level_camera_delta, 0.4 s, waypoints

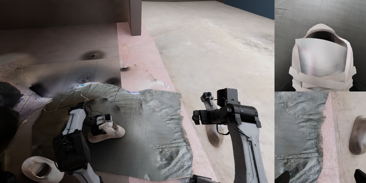R 340 548 333, 0 88 47, 100 -2 3, 95. L -218 741 375, 52 85 10, 19 0 -98, 70. Camera 856, 0 72 69, 100 0 0

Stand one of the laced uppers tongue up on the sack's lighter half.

L608466531498447500496
